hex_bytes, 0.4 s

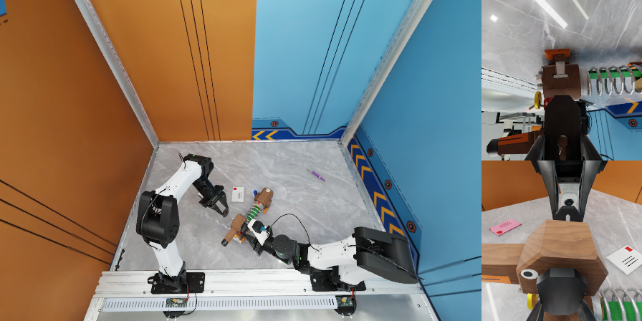R 9 779 272, -79 25 56, 58 1 81, 31. L -82 752 349, 54 74 -40, 63 -4 78, 31. Camera 892, -1 78 63, 100 2 0

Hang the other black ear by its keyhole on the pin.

800800800800800800FFF7F980381C8027F8801FFF
